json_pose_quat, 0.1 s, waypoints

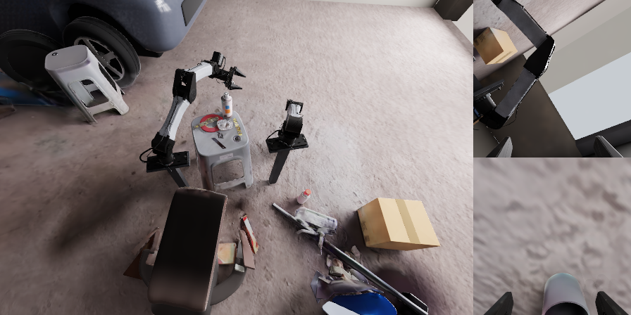R 259 -462 -461, 7 -16 -98, -93 -36 -1, 72. L 410 -146 113, -35 -90 -26, 75 -44 50, 72. Camera -519 50 820, 51 -9 -86, -18 -98 -1
{"right": {"position": [0.259, -0.462, -0.461], "rotation": [0.048, 0.821, -0.564, 0.075], "gripper": 0.072}, "left": {"position": [0.410, -0.146, 0.113], "rotation": [0.465, 0.752, 0.254, -0.391], "gripper": 0.072}}

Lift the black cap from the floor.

{"right": {"position": [0.254, -0.464, -0.462], "rotation": [0.050, 0.815, -0.574, 0.067], "gripper": 0.031}, "left": {"position": [0.409, -0.146, 0.113], "rotation": [0.463, 0.754, 0.253, -0.390], "gripper": 0.071}}
